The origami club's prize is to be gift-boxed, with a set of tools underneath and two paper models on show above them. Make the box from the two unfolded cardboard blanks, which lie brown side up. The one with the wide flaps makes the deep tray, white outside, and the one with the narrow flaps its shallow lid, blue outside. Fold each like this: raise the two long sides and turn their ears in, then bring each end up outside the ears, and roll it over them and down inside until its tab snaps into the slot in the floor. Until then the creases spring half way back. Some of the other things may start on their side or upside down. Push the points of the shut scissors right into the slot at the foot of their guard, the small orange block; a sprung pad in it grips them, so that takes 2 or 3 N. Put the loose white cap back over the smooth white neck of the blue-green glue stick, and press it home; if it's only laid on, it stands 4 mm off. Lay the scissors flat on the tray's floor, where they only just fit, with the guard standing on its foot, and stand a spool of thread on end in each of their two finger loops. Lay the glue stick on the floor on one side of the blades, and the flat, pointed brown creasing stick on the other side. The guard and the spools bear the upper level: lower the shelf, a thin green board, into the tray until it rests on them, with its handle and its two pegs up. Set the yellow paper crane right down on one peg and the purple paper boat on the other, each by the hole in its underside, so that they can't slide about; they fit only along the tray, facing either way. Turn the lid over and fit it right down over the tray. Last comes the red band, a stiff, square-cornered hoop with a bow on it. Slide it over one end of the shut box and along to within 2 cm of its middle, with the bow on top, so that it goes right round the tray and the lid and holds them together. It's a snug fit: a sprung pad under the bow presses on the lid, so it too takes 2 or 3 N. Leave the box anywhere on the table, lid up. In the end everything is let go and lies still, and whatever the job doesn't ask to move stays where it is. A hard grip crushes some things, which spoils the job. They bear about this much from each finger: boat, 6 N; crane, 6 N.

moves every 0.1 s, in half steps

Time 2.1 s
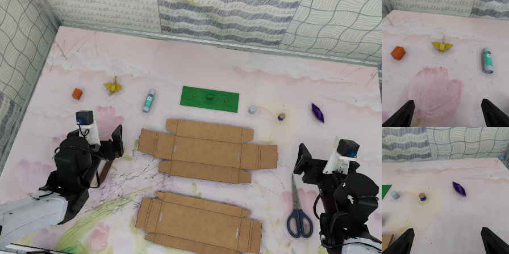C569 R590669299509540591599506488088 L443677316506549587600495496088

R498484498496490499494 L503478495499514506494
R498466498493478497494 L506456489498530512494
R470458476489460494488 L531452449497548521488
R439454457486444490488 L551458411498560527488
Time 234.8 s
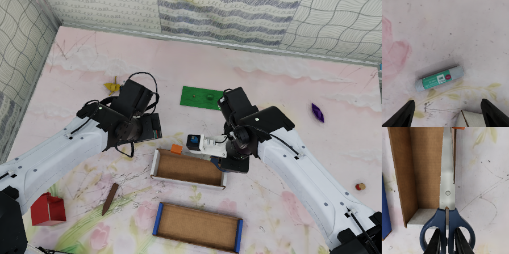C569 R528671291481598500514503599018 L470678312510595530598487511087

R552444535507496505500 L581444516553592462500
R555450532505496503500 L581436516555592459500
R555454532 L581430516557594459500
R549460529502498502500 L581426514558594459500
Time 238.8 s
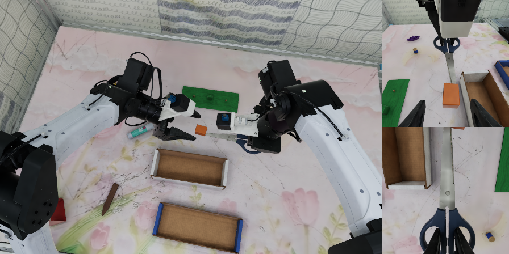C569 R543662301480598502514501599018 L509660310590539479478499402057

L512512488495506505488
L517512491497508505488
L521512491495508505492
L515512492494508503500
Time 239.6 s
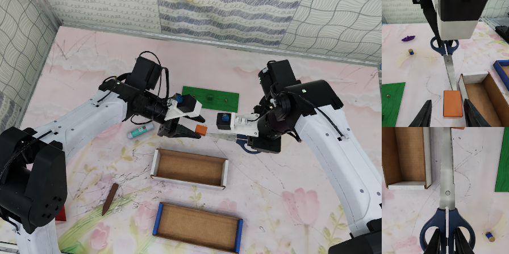C569 R543662301480598502514501599018 L512661310588540475474497403043

L501506492
L503506491
L501506494
L501506496
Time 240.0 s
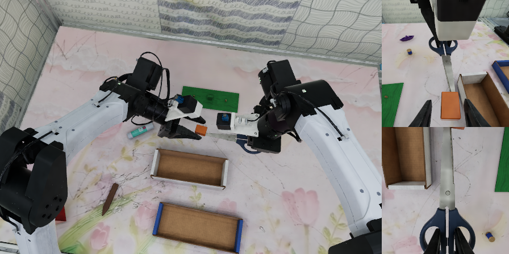C569 R543662301480598502514501599018 L513662309588540474474496404043

L500506498
L500504498
hold
L500502498500500500495
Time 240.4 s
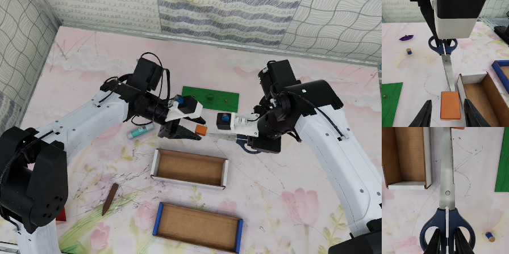C569 R543662301480598502514501599018 L513662309588540474474496404042

L500502498500500500495
L498502498500500500490
L498502498500500500490
L500500498500500500490
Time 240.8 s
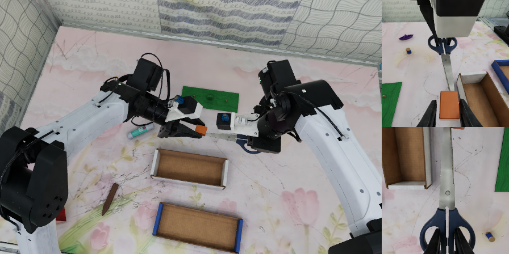C569 R543662301480598502514501599018 L512662308588540474474496404029

L500500500500500500490
L500498500500500500490
L500498500500500500490
L500498502500500500490
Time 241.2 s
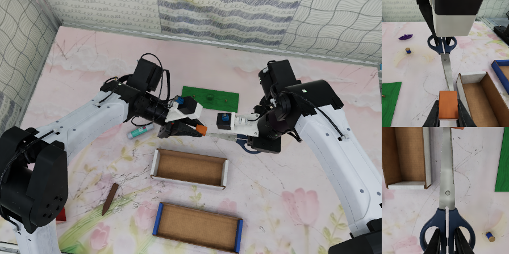C569 R543662301480598502514501599018 L512662308588540474474495404021

L500498502500500500495
L500498502514500498495
L500496502526498496495
L500496502538496494505
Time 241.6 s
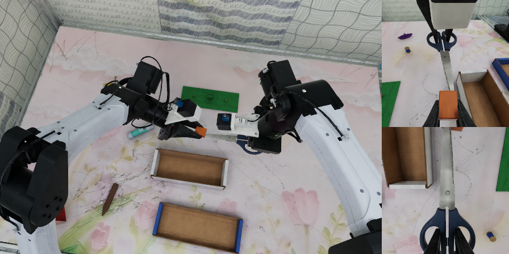C569 R543662300480598501514502599018 L512665307588540475474498404021

L501482506548496495500
R499498504 L504472514554494494500
R499498506 L504472516555494492500
R499498506 L506472515555494490500
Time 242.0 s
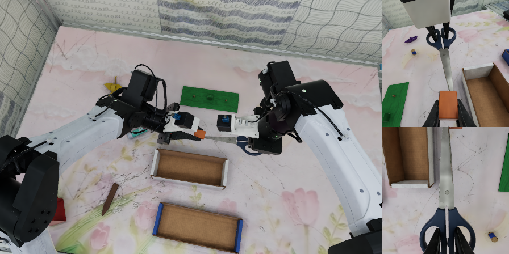C569 R543662299480598500513503599018 L512665307590542485475517405021

R499498506 L506472515555494490500
R499498506 L506472515553494490500
R499498506 L506472515553494490500
R499498506 L506472513553494490500
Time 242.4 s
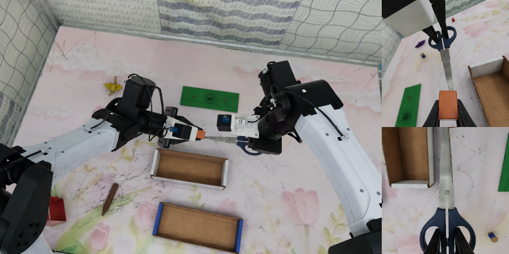C569 R543662299480598500513503599018 L512664307591540493478535409021

R499498506 L506472513555494490500
R499498504 L506472511555494490500
R499498504 L508472511553494488500
R499498504 L508470511553494488500
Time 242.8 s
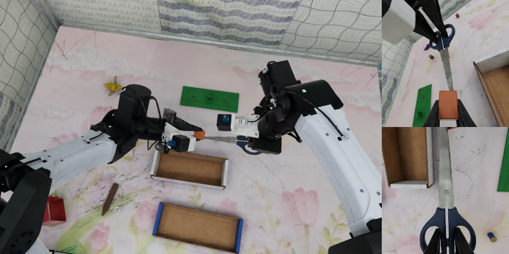C569 R543662300480598501513502599018 L512664308593536504482557420021

L508468511553494488500
L505466509555494490500
L505464509555494490500
L505464509555494488500
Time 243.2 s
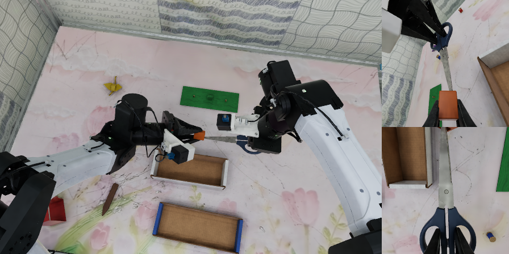C569 R543662300480598501513501599018 L512664308594531513485573433021

L505464507555494488500
L507464507555496488500
L507466507555496488500
L507466507555498488500
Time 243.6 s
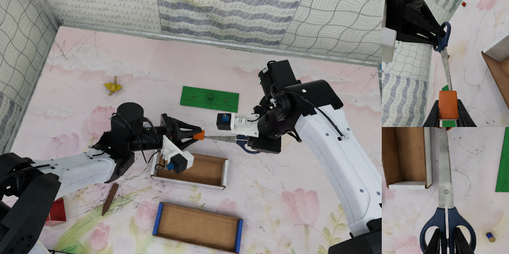C569 R543662300480598502514501599018 L511663308595525521488585449021

L509468505555500488500
L509470505555500488500
L509470503557500487500
L509472503557500487500
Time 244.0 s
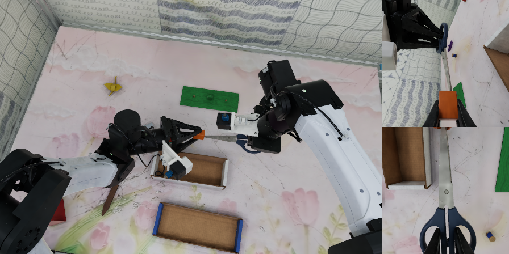C569 R543662301480598502515501599018 L511663308596517524491595469021

L509472503557500487500
L506472501555498488500
R499500496 L506472501555498488500
R499500496 L504472501541498490500
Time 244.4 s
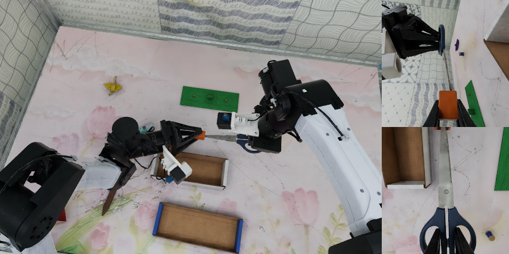C569 R543662301480598502515501599018 L512662308596509526494599489021

R499500496 L504472501529498492500
R499500496 L502474502519498493500
R499500494 L502474502515498492500
R499500494 L504476501513498492500
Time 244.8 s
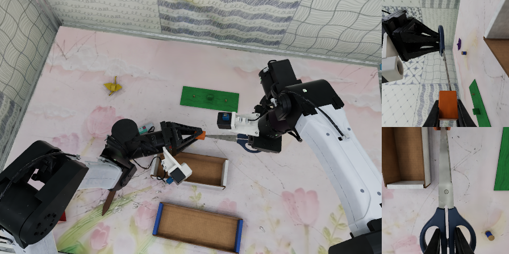C569 R543661301480598503515500599018 L512662308596507526494600495021

R499500494 L504476501513498492500
R499500494 L502476502511498494500
R499502494 L502480502509498495500
R501500496 L502486502506498497500
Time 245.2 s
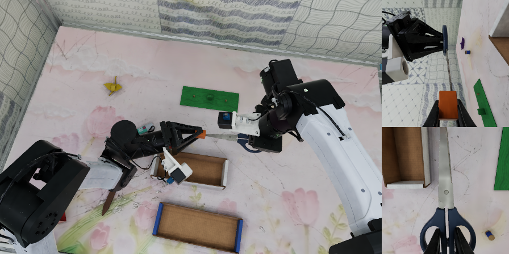C569 R544661301480598502515501599018 L512660308596503527497600499021

R501500496 L502490502
R501502496 L500494502
R499502496 L500496502
R499502496
hold
R499502496
R499502496
hold
R497500496 L502498502
R495500497 L507498503
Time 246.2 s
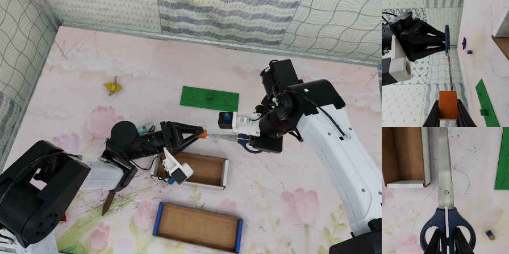C569 R544662301480598502515501599018 L512659308596502527497600500021

R492500499 L510498502
R490500500 L515498504
R488500500 L515498504
R486500502 L515496506
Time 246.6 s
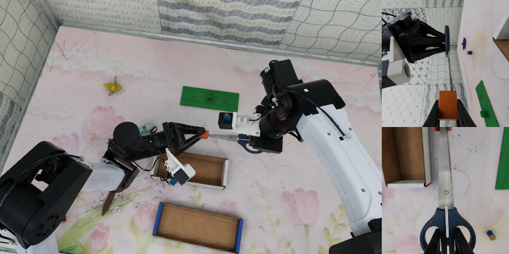C569 R544662300480598502515501599018 L514659307596503527497600500021

R486500502 L513496506
R486500502 L511496506
R484498502 L511496506
R484498500 L511496504
R484498500 L509496505
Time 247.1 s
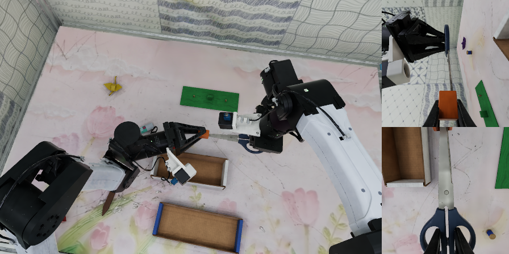C569 R544662301481598502516501599018 L514659308596503528497600499021

R484498502 L509496505
R484500502 L509496503
R484502498 L508500501
R483504496 L506502497
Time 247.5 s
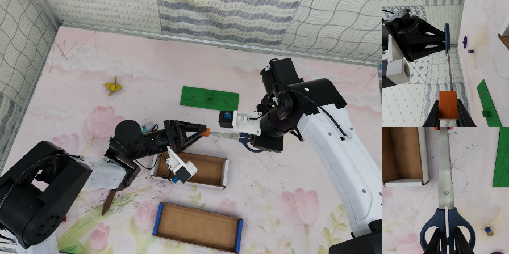C569 R545661301482598503517500599018 L514659309596503528497600500021

R483506496499496504500 L506502497
R483506496499496506500 L506502497
R483506496499496506500 L506502497
R483506496499496506500 L505502495
R483506496499496506500 L505502495
R483506496499496506500 L505502495
R483506496499496506500 L505502495
R483506496499496506500 L505502495
R479506497499496506500 L508502497
R475506496499496506500 L512502496
R473506496499496506500 L512502496
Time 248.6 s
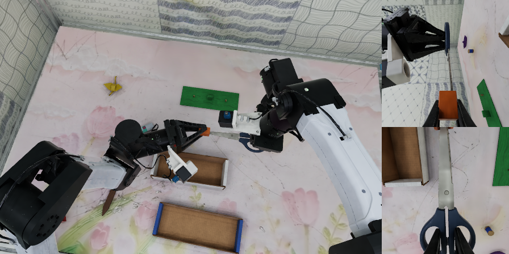C569 R545661301483598503518500598018 L515659309596503529497600500021

R469506495499494506500 L510502497
R469504495499494506500 L509504495
R469504495499494508500 L509504493
R469504495498494510500 L509504493
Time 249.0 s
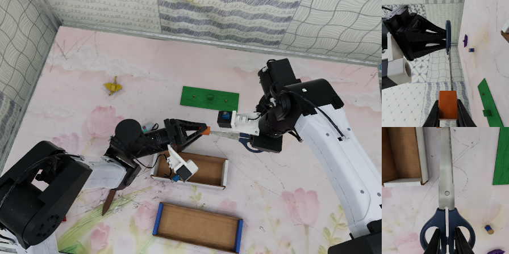C569 R545661301485599504518499598018 L515658310596503529497600500021

R469504497498492510500 L509504493
R469504495498492510500 L511504490
R469504495498492510500 L511506490
R469504497498492510500 L509504491
R469502497498492510500 L509506491
R469504497498492510500 L511506490
R469502497500492510500 L509506491
R469502497500492510500 L509504491
R469502497500492510500 L509506491
R469502497500492510500 L511506490
R486500498499496506500 L503504495500502500540
R502500500500500500500 L498502500500500500540
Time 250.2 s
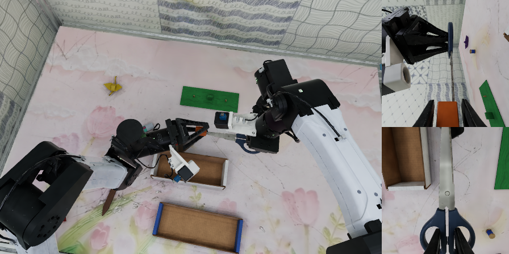C569 R540661300481598502515501599018 L517657308596502528498600502047

R517500504 L492506501498498502523
R546502513502510490500 L477516512496494503500
R557502518502512490500 L475516512496494503500
R557504518502512490500 L475516512494494503500
R557502518502512488500 L475516512494494503500
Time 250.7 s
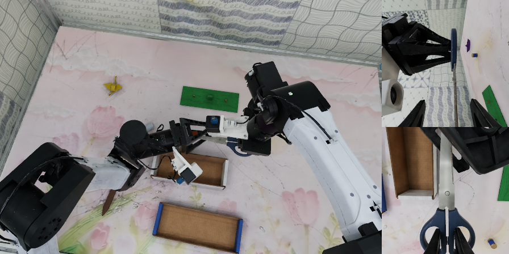C569 R537661299479598501513502599018 L518656307597501526498600502059

R557504518502512488500 L475516512494494503500
R549504515502510488500 L479516509496494503500
R534502509502506490500 L484516502496496503500
R516502502501502492500 L480512501
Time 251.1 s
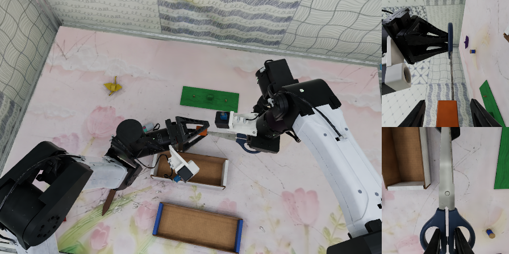C569 R543661301483598503517500598018 L515658309596502528497600501059

R506500499 L472506504
L467500509
L471494506
L478490501
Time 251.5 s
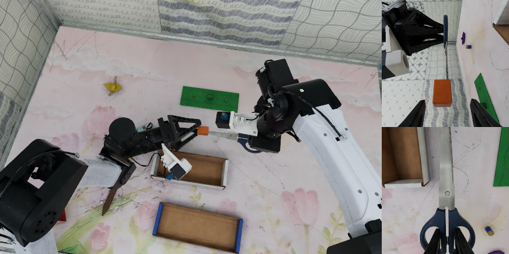C569 R544661301485599503518499598018 L510660311595504530496600499059

L487486496
L489484496
L488482498
L484480500
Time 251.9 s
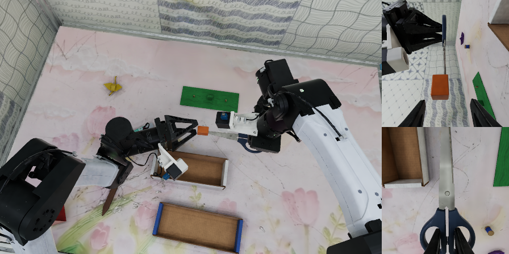C569 R544661301485599503518499598018 L508660311596504529496600498059

L482480503
L486480500
L493482497
L497482496
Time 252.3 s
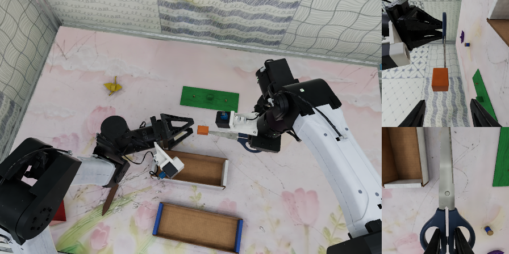C569 R544661301485599504518499598018 L506660312596504529496600498059

L499482496
L499482496
L500482498
L500484498
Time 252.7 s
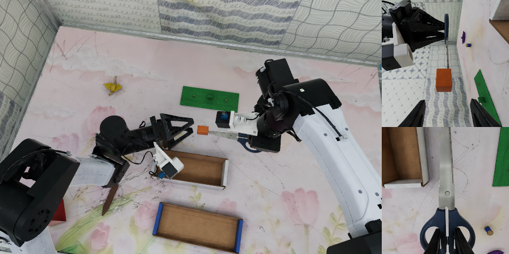C569 R544661301485599504518499598018 L506659311596503529497600500059

L500490500
hold
hold
hold
L486492502498500502495
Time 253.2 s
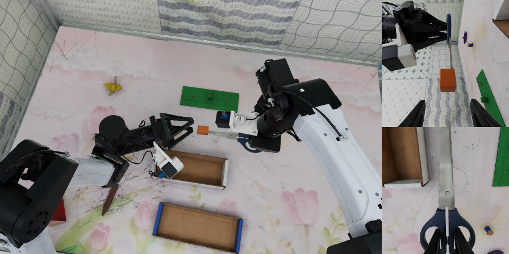C569 R544661301485599504518499598018 L506658311596502529497600501059

L472482504500500502495
L453478507490492503490
L444484506481486505490
L444512504459472508490
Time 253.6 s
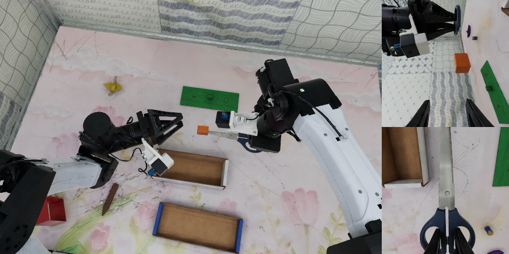C569 R544661301485599504518499598018 L498651312594502534497600501046

L446536506439458511495
L447558510423446514500
L442570517415436515500
L438578519411432515500
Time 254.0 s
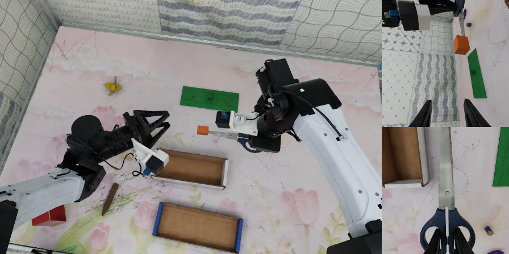C569 R544661301485599504518499598018 L490652314583518552496596473043

L437588514407430516500
L434594508406430518500
L432590506406428518500
L432578506410426518500
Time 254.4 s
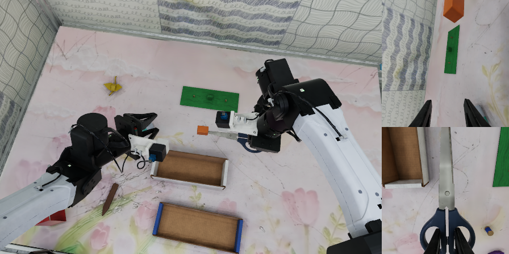C569 R544661301484599503518499598018 L481662315562547562504578437043

L430570503412426517500
R462518477 L428570495414428519500
R425536457500496500500 L426572489412428519500
R393550435498494498500 L433574484418434519500
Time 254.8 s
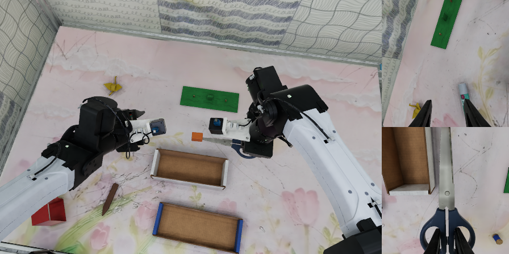C569 R538667296485599498515504599018 L473667318539572557524552418043

R379540435504496499500 L436576477424440518500
R396520453510502500500 L445566472438452516500
R416514468514506500500 L454552475449462514500
R443504484514508500500 L469536480467474511500
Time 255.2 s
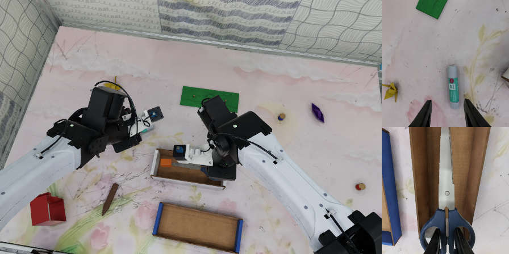C569 R521674285486599495510507599018 L467673316525586544538533414043

R460500492512508500500 L480526485477484510500
R484494502512508498500 L486520490485490506500
R497494505510506499500 L491514495489492506500
R505494505508504497500 L494512499493494505500
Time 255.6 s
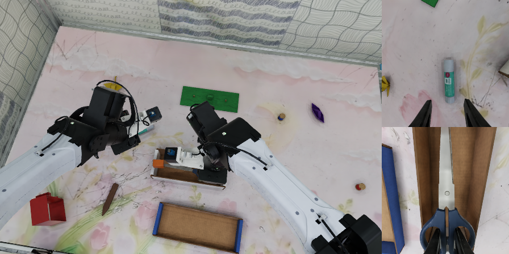C569 R515675284486599497512504599018 L465675314521590539542528414043

R507494503508504497500 L494512501493494505500
R507492503508502497500 L496510501494496503500
R507492503508502497500 L498506500
R505490503508502499500
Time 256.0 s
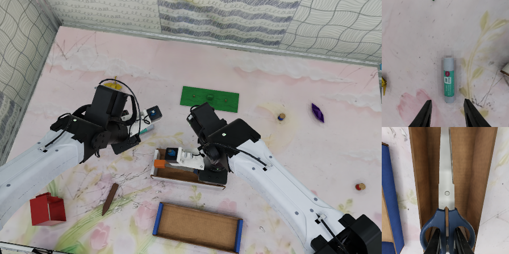C569 R516675284487599498513504599018 L464677314519591537543526414043

R501488504506500501500
R499488504
R498494502
hold
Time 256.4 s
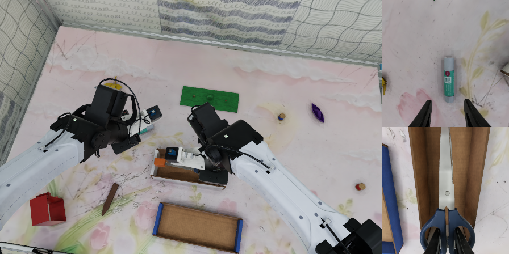C569 R516674285487599501514501599018 L464676314518591537543526414043

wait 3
R502502500500502498500
R504502499
R506504499500504498500
R508506499500506498500
R506516499
R504524501
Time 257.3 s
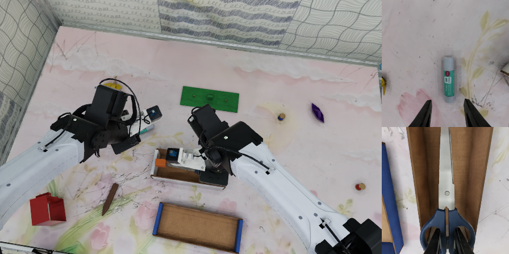C569 R517675284488599501515501599018 L464677314518591537543526414043

R503536504
R501544506
R501534508
R499536508
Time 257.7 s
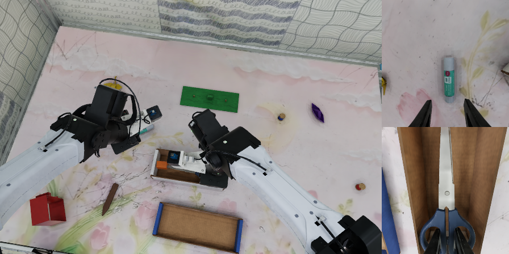C569 R517679284487599502515500599018 L464677314518591537544526414043

R499540508
R501544506
R503546504
R503542504
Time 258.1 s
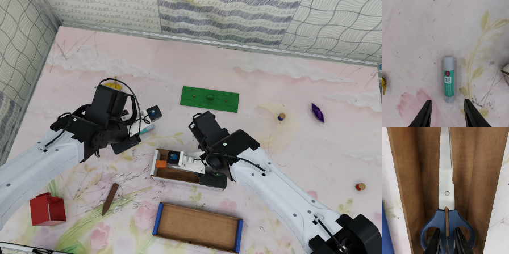C569 R517682284486599504515499599018 L464677314518591537544526414043

R504544501495502497500
R504548501493502495500
R506550501493502495500
R506552499493502495500
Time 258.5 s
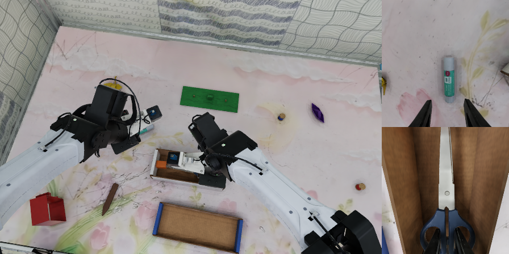C569 R516684285486599504515499599018 L464677314518591537544526414043

R506544499493502495500
R506538499495502495500
R506532499495502497500
R506530499495502497500
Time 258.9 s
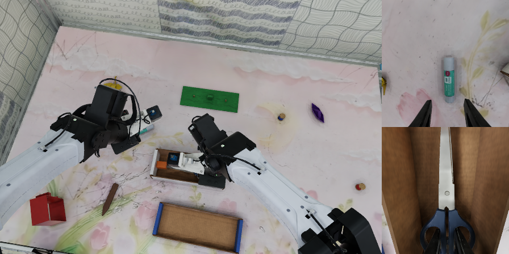C569 R516686285486599504515498599018 L464677314518591537544526414043

R506530497493502497500
R506528499493502497500
R506524497493502497500
R504516499
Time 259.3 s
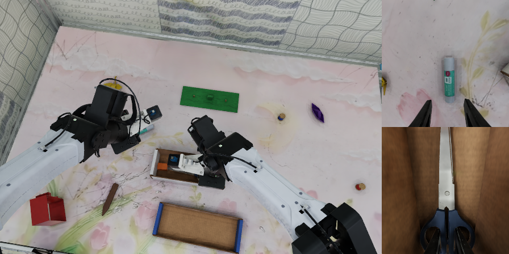C569 R517689284488599502515500599018 L464676314518591537544526414043

R500504500
hold
hold
R500502500500500500514 L503520506
R500500500500500500510 L506538511500498500500
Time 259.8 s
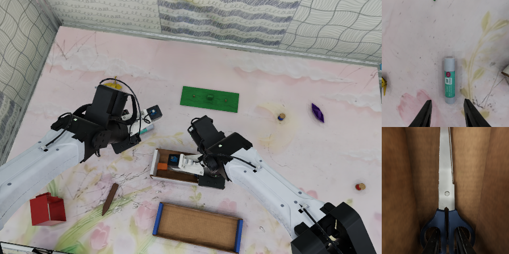C569 R517689284488599501515500599025 L464677315519591537544526414043

R500498500500500500505 L508552513
L506554511
R502484500 L505548507
R504472499 L503548504
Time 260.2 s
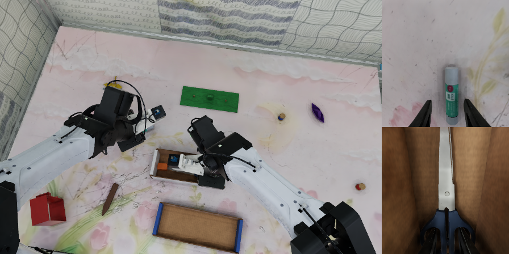C569 R517689284488599501515500599027 L466684318519591537544526414043

R504454499 L499538496
R504438499 L499526492
R506416499 L496516488
R506404497 L496512486
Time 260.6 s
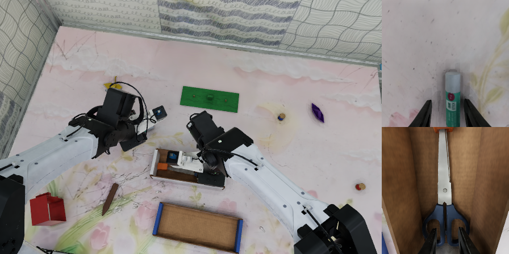C569 R516684285488599501515501599027 L466687319519590538544527414043

R505400495 L496514484
R507424493 L494514485
R510436488 L496512486
R510446488 L497506492
